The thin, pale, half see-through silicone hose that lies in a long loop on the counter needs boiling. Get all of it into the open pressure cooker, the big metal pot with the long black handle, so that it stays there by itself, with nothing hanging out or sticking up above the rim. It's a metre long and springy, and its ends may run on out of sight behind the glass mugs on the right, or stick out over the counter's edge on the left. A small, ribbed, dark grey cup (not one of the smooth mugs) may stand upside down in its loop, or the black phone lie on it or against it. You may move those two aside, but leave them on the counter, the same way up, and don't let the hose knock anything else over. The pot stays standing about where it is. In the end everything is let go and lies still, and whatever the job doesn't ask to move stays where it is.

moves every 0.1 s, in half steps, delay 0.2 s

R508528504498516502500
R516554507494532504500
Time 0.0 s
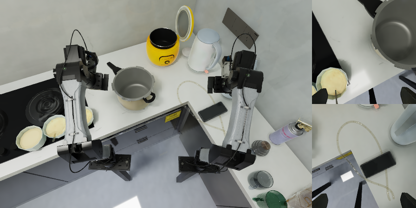C560 R573657364502587549600499498092 L437660368501588547600502495092

R522572507492546506500
R524570505494554504500
R524568503496558504500
R524564503498560504500
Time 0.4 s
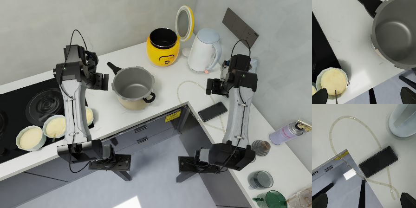C560 R576668366506590543599501485092 L437660368501588547600502495092

R526564503498560504500
R526566505498560504500
R526570507496560504500
R524576509494560504500
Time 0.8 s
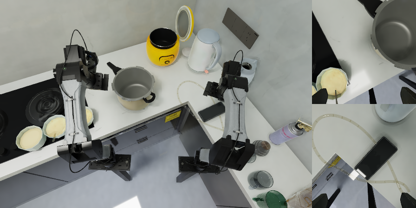C560 R579681366515592537591502458092 L437660368501588547600502495092

R524578509494560504500
R524578509494560504500
R524576509494560502500
R525576511494560502500
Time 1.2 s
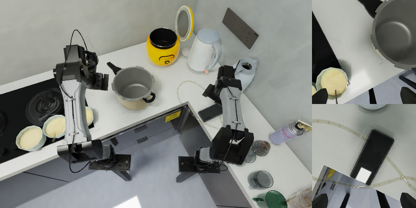C560 R583692368521594528578502437092 L437660368501588547600502495092

R524576509496558502500
R524570507498552500500
R520554503498542500500
R516542501500528498500
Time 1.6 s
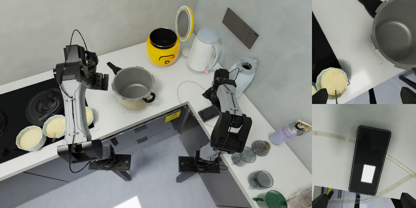C560 R586708369524596516556499417092 L437660368501588547600502495092

R514536501502518496500
R512534499502512496500
R512530497500510496500
R512526497500508496500
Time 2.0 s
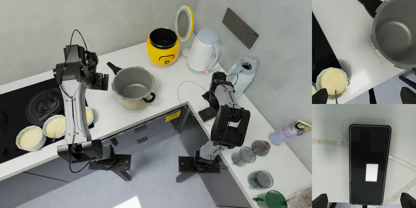C560 R587714370525596512546499411092 L437660368501588547600502495092

R512522499500508496500
R512520499500508496500
R512520499500508496500
R512520497500508496500
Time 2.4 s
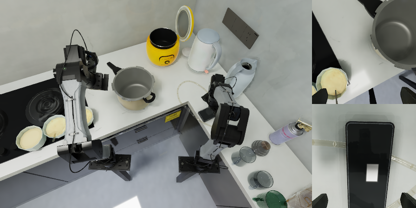C560 R587719370525596512544499410092 L437660368501588547600502495092

R512514497500506496500
R512508497500506496500
R512504499500506496500
R512502499500506496500
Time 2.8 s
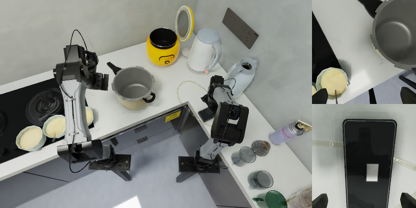C560 R587722370525596511544499410092 L437660368501588547600502495092

R512502499500506496500
R512502501502506496500
R510502502
R506500500
R504502498
hold
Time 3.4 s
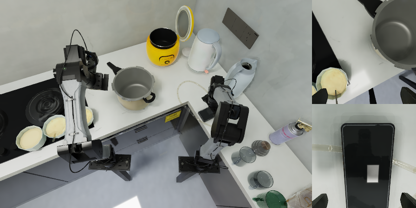C560 R588722370527596512542499409092 L437660368501588547600502495092

hold
hold
hold
hold
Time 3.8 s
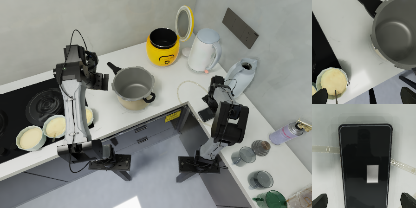C560 R589722370528596511541499409092 L437660368501588547600502495092

R500506498
R500512498
R500512496
R500514498
R502514498498498500500
R502514498
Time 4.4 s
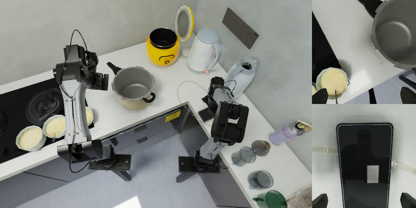C560 R589724370528595511541499409092 L437660368501588547600502495092

R500516496
R500516498
R500514498
R500514498
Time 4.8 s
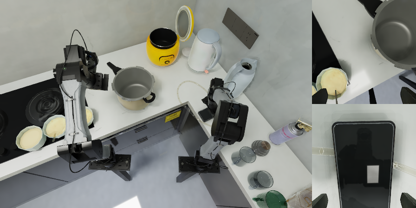C560 R589726370528595511541499409092 L437660368501588547600502495092

R500516498
R500514498
R500516498
R500516500
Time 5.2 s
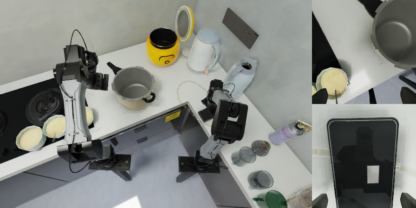C560 R589729369528595511540499409092 L437660368501588547600502495092

R498514498
R498514498
R498516500
R498516500
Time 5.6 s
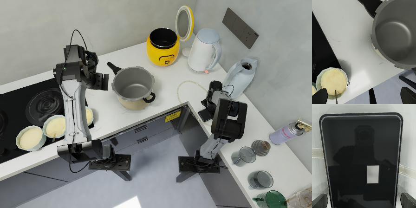C560 R589732369528595511540499408092 L437660368501588547600502495092

R498516498
R498520496
R500500500500500500500
R500500500
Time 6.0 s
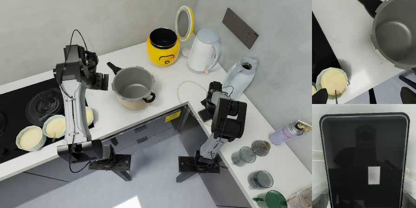C560 R589733370528595513540500408092 L437660368501588547600502495092

hold
hold
R498500500500500500475
R498498500500500502475
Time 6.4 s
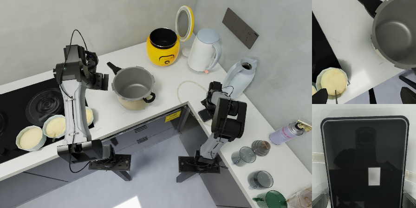C560 R590733370529595513540500408092 L437660368501588547600502495092

R498498500500500502488
R498498500500500502494
R498498500500500502494
R498498500500500502494
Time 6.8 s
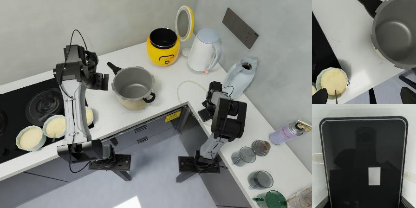C560 R590733370529595513540500408073 L437660368501588547600502495092

R498498500500500500504
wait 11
R498470502
R500444502
R512424505504498500500
R525410519514494497500
R553424520516490497500
R576448505512484495500
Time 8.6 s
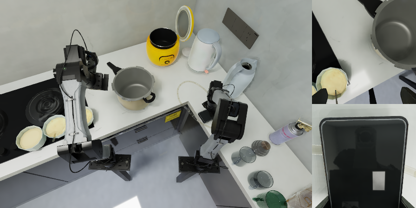C560 R589728366527596506539495408073 L437660368501588547600502495092

R578468496508480496500
R578474494506476496500
R580472496508472496500
R584472496508472496500
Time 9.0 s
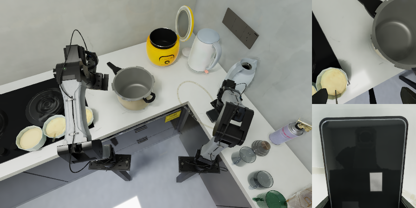C560 R599724365526596508538497408073 L437660368501588547600502495092

R586472498508472496500
R588472502508470494500
R588478504508470494500
R588488500506470496500
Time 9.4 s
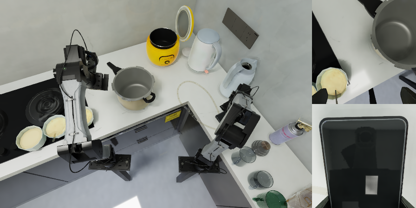C560 R611723360524597509543498410073 L437660368501588547600502495092

R588494498504470498500
R580492500506472496500
R560506509506474494500
R539518514506478494500
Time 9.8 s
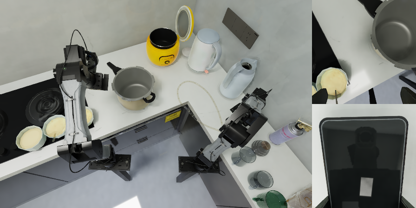C560 R626723355522597512550499414073 L437660368501588547600502495092

R527524517506482496500
R517524511504486498500
R508526508504490498500
R502526506502492500500
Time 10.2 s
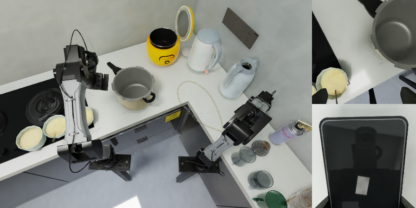C560 R632726356523596515556499417073 L437660368501588547600502495092

R500528502500492502500
R500526502502492500500
R500524502502492500500
R500524500502494500500
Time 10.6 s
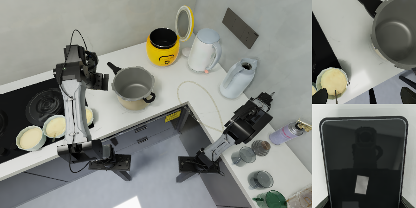C560 R633729356524596515557499418073 L437660368501588547600502495092

R502520502502494500500
R500516502502494500500
R500510502502494500500
R502508502502494500500
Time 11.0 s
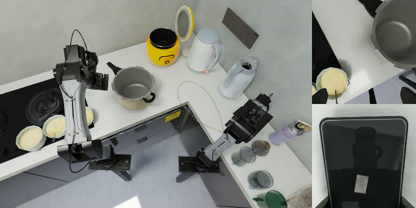C560 R633732356524596516557499418073 L437660368501588547600502495092

R502506502502494500500
R502506502502494500519
R500506500500494500519
R498506500500496500511
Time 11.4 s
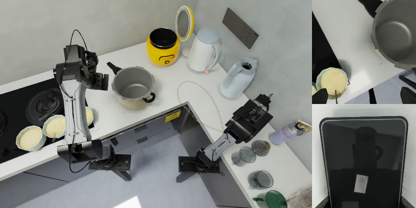C560 R633732356524596516557500418073 L437660368501588547600502495092

R496506498
R496506496
R498504498
hold
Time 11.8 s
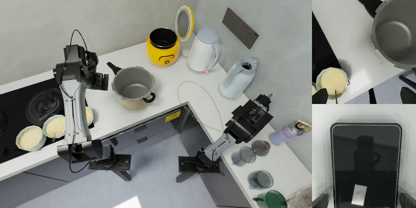C560 R633732357524596517559500419091 L437660368501588547600502495092

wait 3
R500466500
R500432500
R492406506502498498500
R493384522508496492500
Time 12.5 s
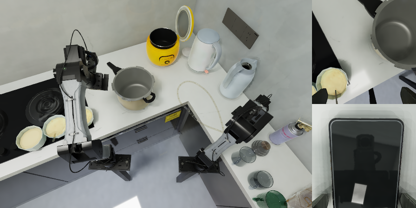C560 R631733355521597515559500420091 L437660368501588547600502495092

R474394535511494487483
R450418542510490490483
R432442539506490492492
R423456531504492496485
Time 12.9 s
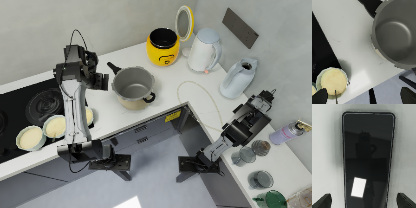C560 R627722355519597514561500421079 L437660368501588547600502495092

R419464522502494496486
R415468518500494496494
R442472511
R445472513500500496485
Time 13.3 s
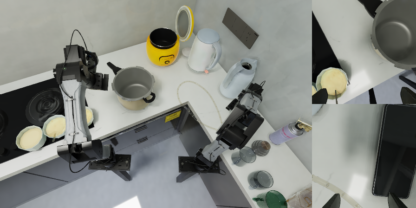C560 R614718361517597517568501427061 L437660368501588547600502495092

R439472515500500496485
R423470519500496496493
R421468526502494494486
R423470529500496494486
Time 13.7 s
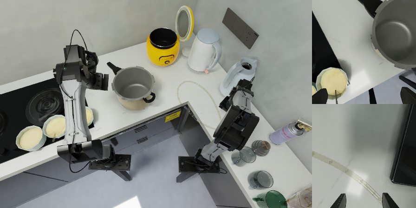C560 R603716365515597517572501430046 L437660368501588547600502495092

R427472531500496494493
R434470541502496494500
R438466553504496494500
R440470557504496496500
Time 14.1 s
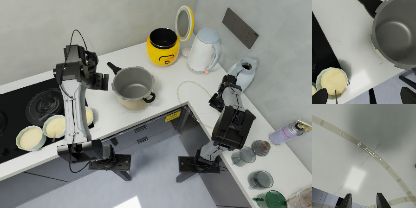C560 R589715368513598515577500436032 L437660368501588547600502495092

R439478559502496496500
R439478563502496496500
R439480565502494496500
R443480567502494496500
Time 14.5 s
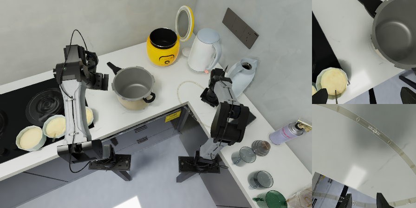C560 R579714375511598515580500440032 L437660368501588547600502495092

R443480569502492496500
R443482573504492496500
R462482552504496496500
R460482550504496496500
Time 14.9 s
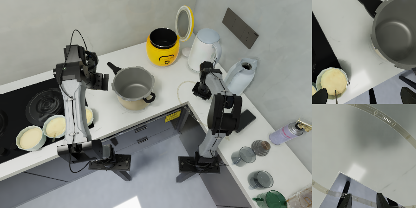C560 R568714387509599514585500447032 L437660368501588547600502495092

R455480558502494496500
R439482571502490498500
R454484552504492496500
R454486550504494498500
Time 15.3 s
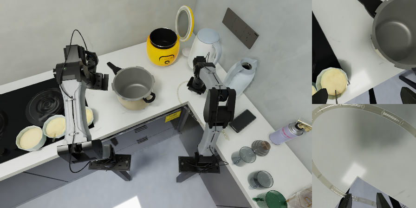C560 R561714395508599513587499451032 L437660368501588547600502495092

R450482556502492498500
R437484571504490500500
R435502567502490500500
R440512557502492500500
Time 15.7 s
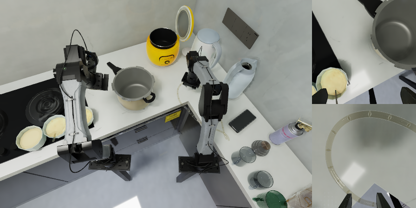C560 R554714404507599512590499456032 L437660368501588547600502495092

R450516546502494500500
R461520532
R469516523
R475514515
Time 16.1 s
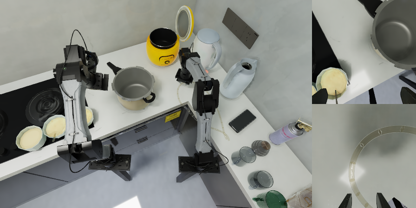C560 R547718412507599513592499460032 L437660368501588547600502495092

R477508519506500500500
R477506517506500500500
R479506515
R479508513
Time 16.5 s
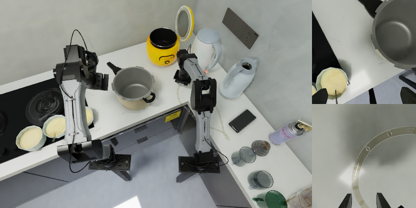C560 R546723414507599511592498461032 L437660368501588547600502495092

R479508513
R479508513
R478504509
R480498507
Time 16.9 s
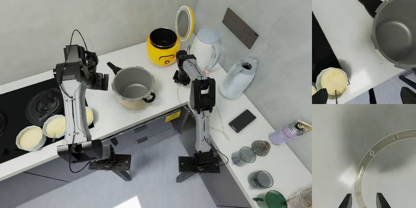C560 R545726415507599512592498461032 L437660368501588547600502495092

R482494507
R482492509
R482492507
R482492507
R486492507
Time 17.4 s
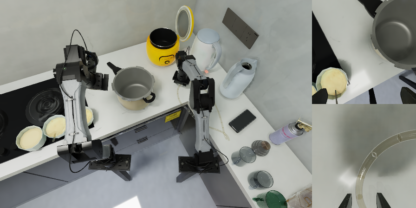C560 R544727415507599512592498461032 L437660368501588547600502495092

R492492508
R500494506
R502496504
hold
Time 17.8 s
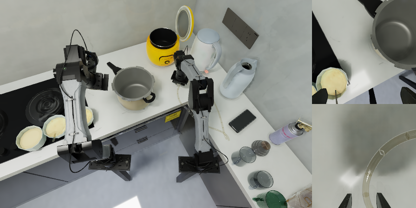C560 R542726416506599513592499461032 L437660368501588547600502495092

hold
R504500500
R504502498
hold
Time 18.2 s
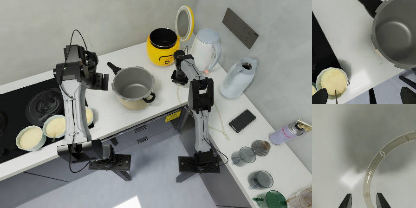C560 R542726417506599514592500461032 L437660368501588547600502495092

hold
R502506496500502500500
R502512494500506500500
R502514492498508500500
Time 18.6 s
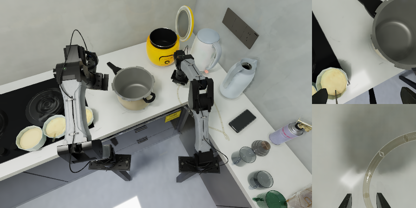C560 R542726417507599514592499461032 L437660368501588547600502495092

R503520486496508500500
R503524484498508500500
R503524484496508500500
R503520482496506500500
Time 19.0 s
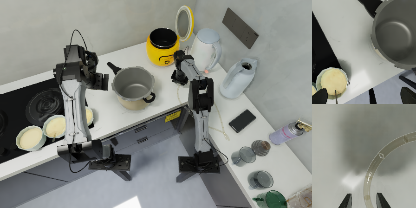C560 R542726417507599515591500458032 L437660368501588547600502495092

R501516488498506500500
R501518486
R502516490
R499520488
